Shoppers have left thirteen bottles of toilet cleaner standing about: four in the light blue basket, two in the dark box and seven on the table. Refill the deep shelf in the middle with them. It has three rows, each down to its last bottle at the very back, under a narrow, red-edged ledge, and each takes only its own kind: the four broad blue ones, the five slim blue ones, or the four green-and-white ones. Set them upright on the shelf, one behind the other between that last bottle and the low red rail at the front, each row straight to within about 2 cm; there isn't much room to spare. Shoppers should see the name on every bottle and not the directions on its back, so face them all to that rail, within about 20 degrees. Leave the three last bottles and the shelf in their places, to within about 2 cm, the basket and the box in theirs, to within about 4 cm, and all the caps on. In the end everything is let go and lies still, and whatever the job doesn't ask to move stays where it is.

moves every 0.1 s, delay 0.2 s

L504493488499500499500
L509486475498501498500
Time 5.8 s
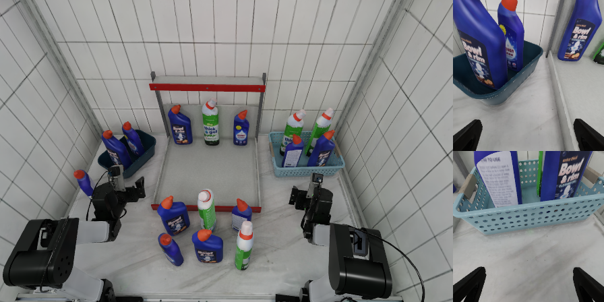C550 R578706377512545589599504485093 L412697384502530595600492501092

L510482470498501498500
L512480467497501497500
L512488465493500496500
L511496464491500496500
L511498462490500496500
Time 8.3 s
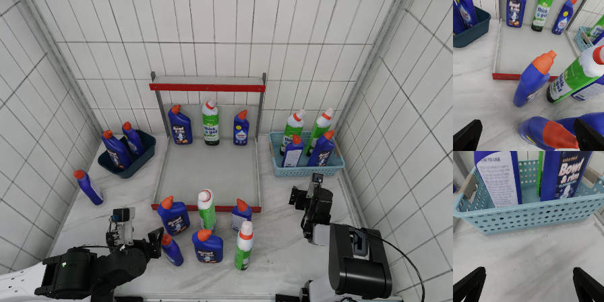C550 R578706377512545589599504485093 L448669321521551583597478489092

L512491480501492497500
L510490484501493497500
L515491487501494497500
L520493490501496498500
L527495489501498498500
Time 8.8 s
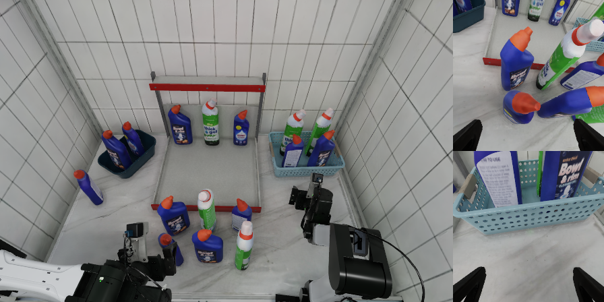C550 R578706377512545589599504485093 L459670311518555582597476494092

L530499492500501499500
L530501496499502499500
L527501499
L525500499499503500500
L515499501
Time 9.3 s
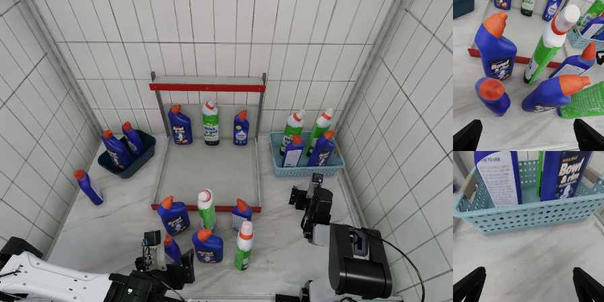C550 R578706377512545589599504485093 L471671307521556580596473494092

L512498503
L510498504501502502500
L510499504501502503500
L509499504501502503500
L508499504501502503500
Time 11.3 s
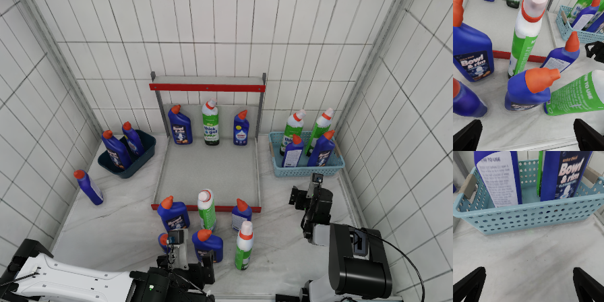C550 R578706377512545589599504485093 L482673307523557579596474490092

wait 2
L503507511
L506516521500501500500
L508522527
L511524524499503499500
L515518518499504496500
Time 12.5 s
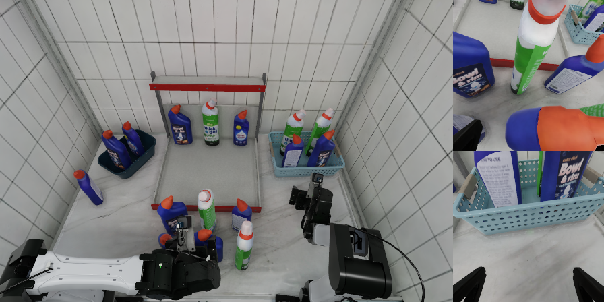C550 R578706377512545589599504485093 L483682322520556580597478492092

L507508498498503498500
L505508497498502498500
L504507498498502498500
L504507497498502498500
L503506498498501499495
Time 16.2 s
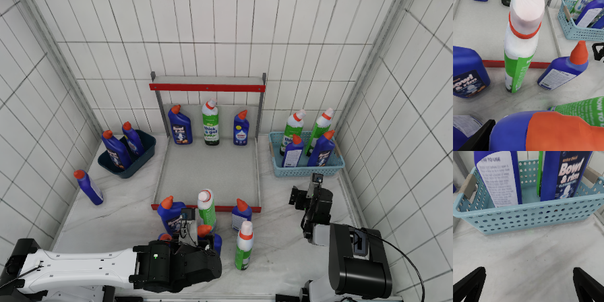C550 R578706377512545589599504485093 L485673321523560577597478488064

L501498501
hold
hold
hold
hold
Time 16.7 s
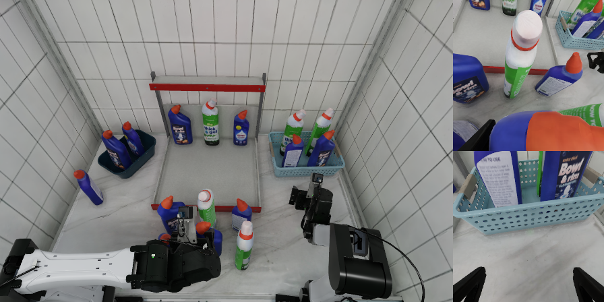C550 R578706377512545589599504485093 L486672322523557579596476489064

hold
hold
L498484501499501501490
L496467503499502501490
L492446505499504500490
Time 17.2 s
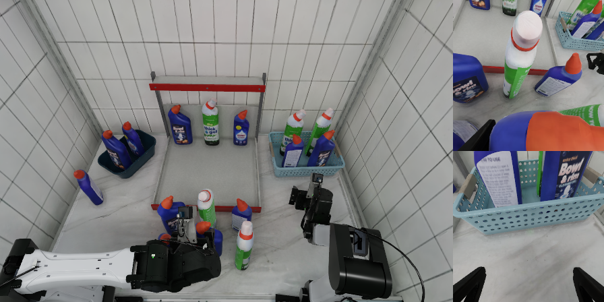C550 R578706377512545589599504485093 L486671322524557579596475489064

L487436507499505501490
L480436508498507504490
L478442507497509507490
L476449507495511510490
L476453506494512511490
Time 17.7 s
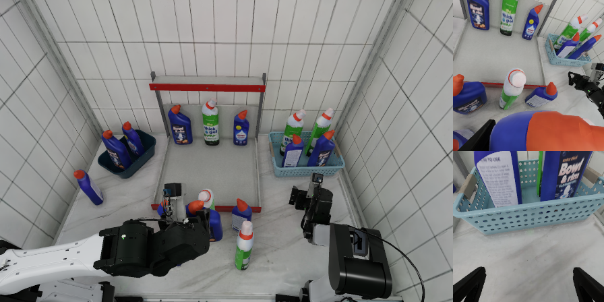C550 R578706377512545589599504485093 L482642327528552581594468488064

L475456509493513511490
L476461512493513511490
L478472520492514512490
L481479525491515512490
L489492528491515511490
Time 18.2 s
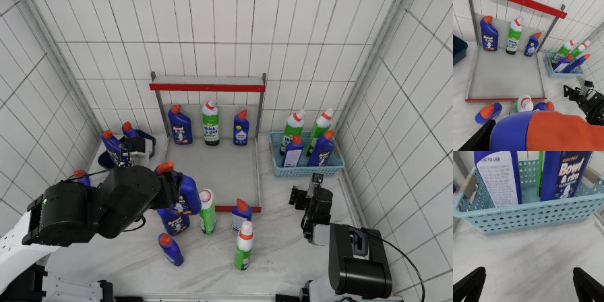C550 R578706377512545589599504485093 L466615335528552581594470486064

L499501529492516508490
L508508529492517506490
L517510520493517503490
L520509524495516499490
L519510529497515497490
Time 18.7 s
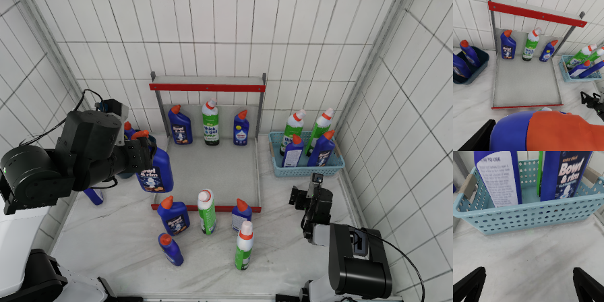C550 R578706377512545589599504485093 L453610349521559578597480489064

L515509540498513495490
L520507535500512496490
L526511539501513495490
L527513542502514494490
L523515548502513493490
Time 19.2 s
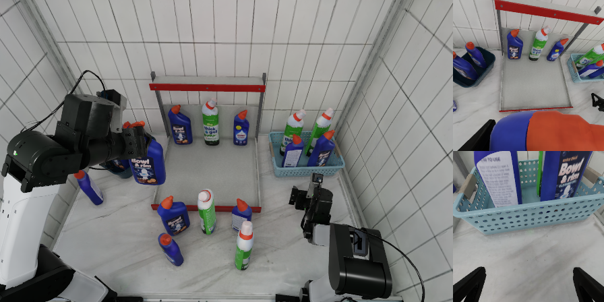C550 R578706377512545589599504485093 L449614358519562576598483489063

L522507540503511493490
L524508541505512492490
L525511542505512492490
L521516547505511492490
L520509538505511492490
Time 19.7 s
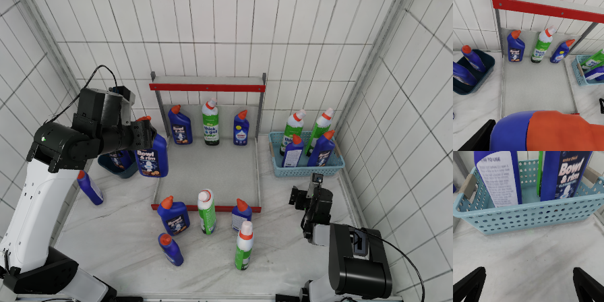C550 R578706377512545589599504485093 L448621371520563575598482489063

L522509540506511492490
L523512542506511492490
L522517547506511492490
L522513539505511492490
L521514540506511492490
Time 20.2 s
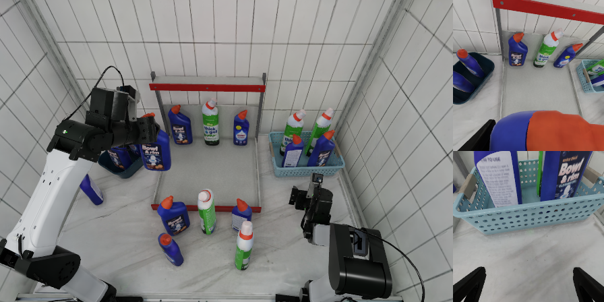C550 R578706377512545589599504485093 L446629383518563576598482491063

L521513540507511492490
L520516545508511492490
L521511538507511492490
L520514539507511492490
L519514540507511492490
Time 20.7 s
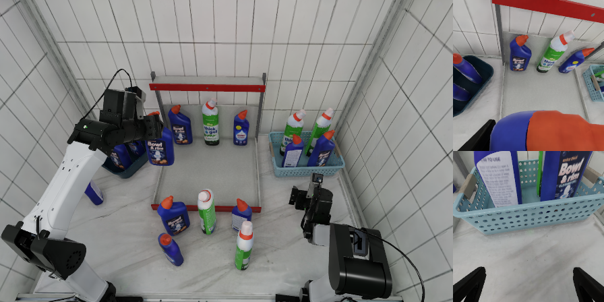C550 R578706377512545589599504485093 L446638395517562576598482493063

L518517544508510492490
L519512537507511493490
L519514537507511493490
L519514537507511493490
L518516542508510492490
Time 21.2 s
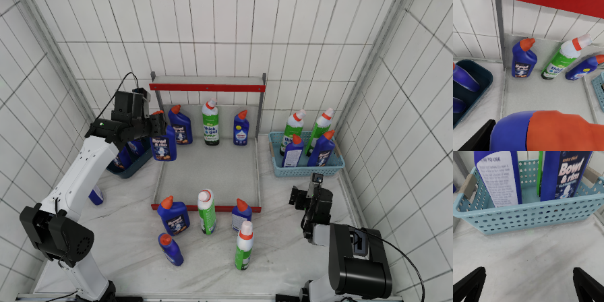C550 R578706377512545589599504485093 L445647406516562577598482495063

L518512535508511492490
L517514536507511493490
L517514536508511493490
L518512537508511492490
L518513539509511492490
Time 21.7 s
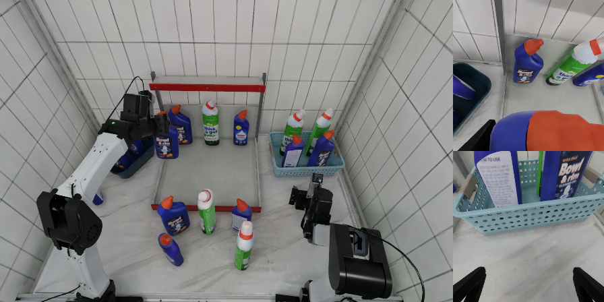C550 R578706377512545589599504485093 L444657416515562577598481496063

L518512538509511492490
L518499530510511492490
L519486522511511492490
L520475516512512492490
L520470514512512492490
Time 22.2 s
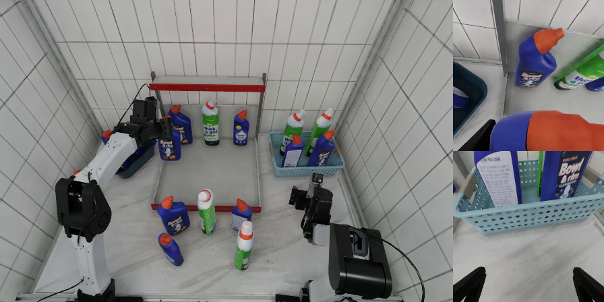C550 R578706377512545589599504485093 L443670425513564575598481498063

L520471513512512492490
L520474512511512492490
L519478510510511493490
L517484507507510494490
L515489504505508495490
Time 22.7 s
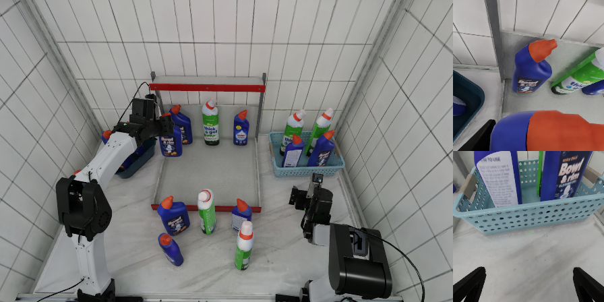C550 R578706377512545589599504485093 L445666427518559579598479494063

L512493502503506495490
L508509505501504496490
L505522508500502498490
L502525508
L499535504
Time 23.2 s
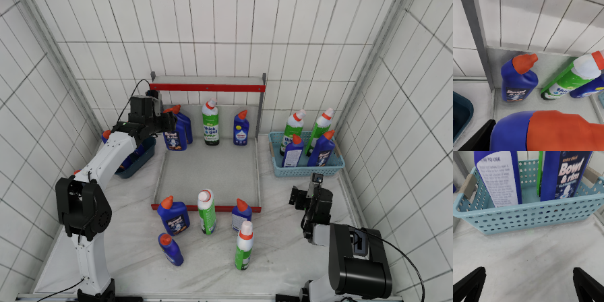C550 R578706377512545589599504485093 L448662429526552581596475486063

L498539500496500500490
L498537498496500500490
L499532498496500500490
L500526498
L500523498
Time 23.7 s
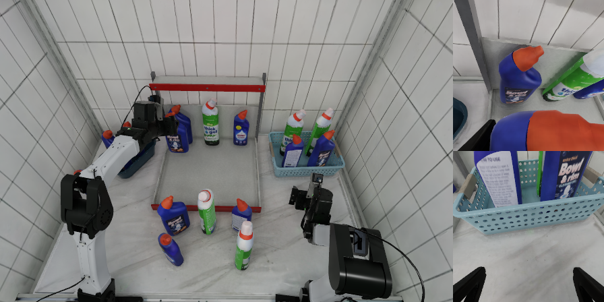C550 R578706377512545589599504485093 L448671431526553581596475486063

L500523497
L500524497
L500525497497500500490
L500526496497500500490
L500525496496500501490
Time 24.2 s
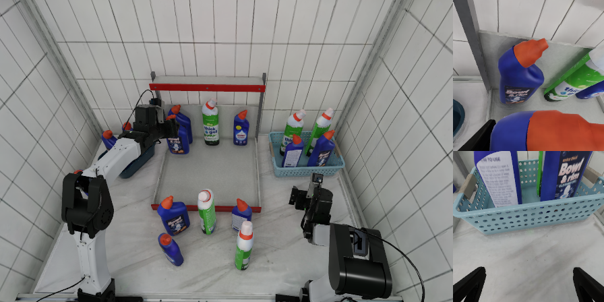C550 R578706377512545589599504485093 L448673432526551582596475485063

L499522496496499501490
L499519496496499501490
L499517495496499500490
L499517495496499500490
L499517495496499500490
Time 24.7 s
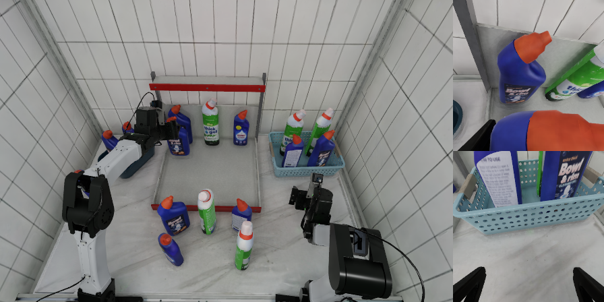C550 R578706377512545589599504485093 L449675432526551582596475485063

L499516495496499500490
L499511496
L500505498
hold
hold
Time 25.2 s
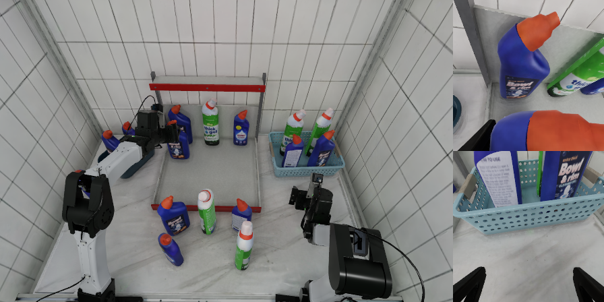C550 R578706377512545589599504485093 L448679431526554580596475486063

hold
R490489496 L500500500500500500530
R480479491499499500500 L500500500500500500530
R475471489498499500500 L500501500500500500525
R474469487 L499513493493500502500
R476474486495502501500 L498520489490500503500
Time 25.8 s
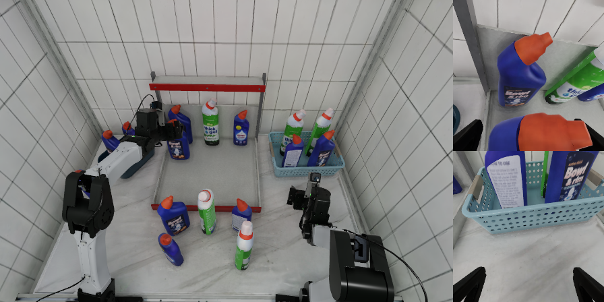C550 R572700375509544589599504488093 L449674434527546585595474484092

R475475484494502501500 L498521489490500503500
R486483488495503501500 L498521489490501503500
R487483487495503500500 L497515484491500502500
R484482486494503500500 L496508480493500502500
R475473484495502500500 L495501477495500501500
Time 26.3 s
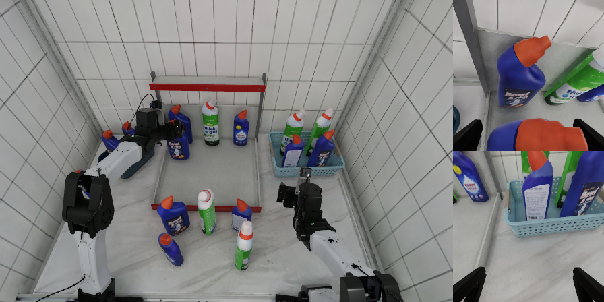C550 R562690371507546588599504490093 L449676432526550583595474485092

R484475489498503500500 L495503481495500501500
R487477488497504500500 L494502478495500501500
R486481485496504499500 L492505473495500502500
R477473483496502500500 L490505466494500502500
R485475487499503500500 L491505474495500502500
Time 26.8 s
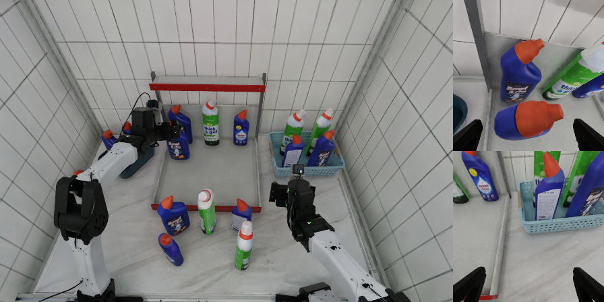C550 R552682367505550586600503492093 L447670426526549583595474485092

R488475486499504500500 L491500473497500502500
R486478484497504499500 L489501468498499504500
R478472481497503499500 L487502460498498505500
R476467481499503500500 L487495459500498505494
R478471480498504499500 L487492460502497506494
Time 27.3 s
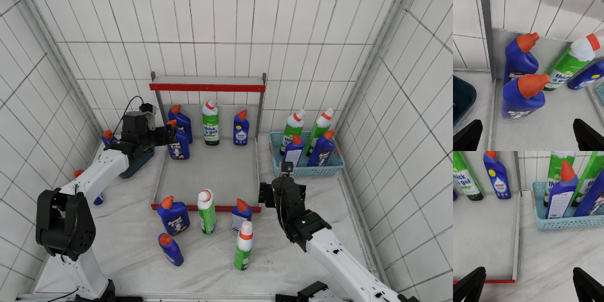C550 R541672362502552586600503496093 L444665414526549583596475485092

R480477479497504498500 L488494461502497507500
R480479478497505497500 L488498462502497507500
R480479477498505497500 L490498462502497508500
R480479477498505498500 L490498462501497508500
R481480477499505498500 L490497462501497508500
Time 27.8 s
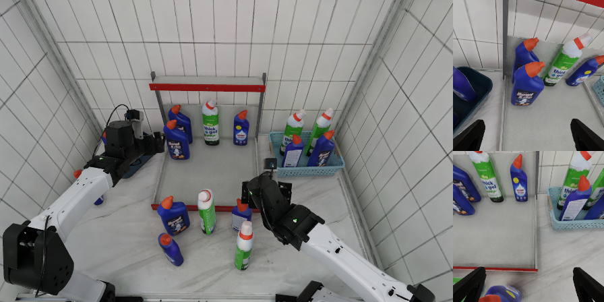C550 R526661354499553585600504499093 L439655398521543588597479487086

R481481476500505497500 L489499462500496508500
R480482476500504497500 L489504461499496509500
R480485475501504497500 L489506462498496509500
R480487475502504497500 L488507462498495510500
R480488474503504497500 L488507463497495510500
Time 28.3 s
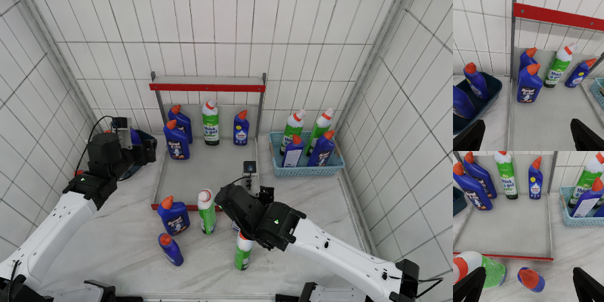C550 R511654345496554584600504502093 L436644382516534593598485489086

R480491475503504497500 L488508464497495510500
R480492475504504497500 L488509466496495510500
R481494475505504497500 L488512468495495510500
R480497475506504498500 L490514472494495510500
R480500476507504498500 L490517476494495510500
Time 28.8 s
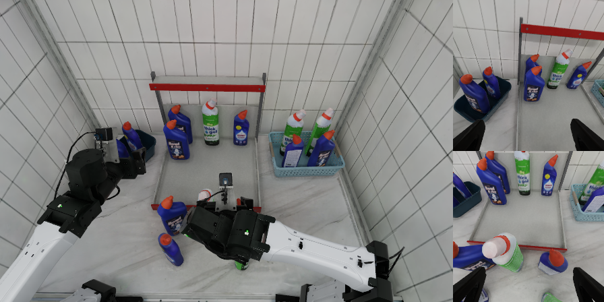C550 R496652333494554584600503505093 L432635366510526596599491492086

R479501477507504498500 L491518479493495510500
R479504478508503498500 L493522489492496509500
R479506479508503499500 L495524496492497508500
R480509480509502499500 L497525502492497507500
R479512482509502499500 L499523503492498506500
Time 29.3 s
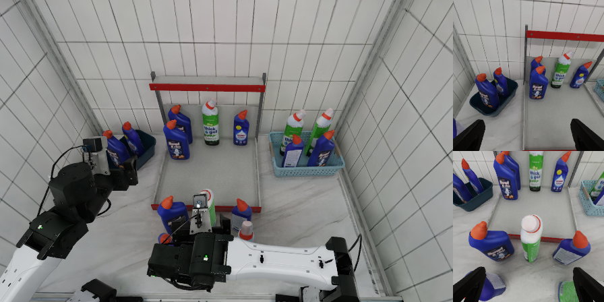C550 R483657322493552585600503506093 L430632358505524597600495496086

R478514483509501499500 L500523504492499506500
R478515484509501500500 L500522504493499505500
R478517485510501500500 L500518503494500504500
R478518486510501500500 L500515502496500503500
R477520486510500500500 L501508501498500502500
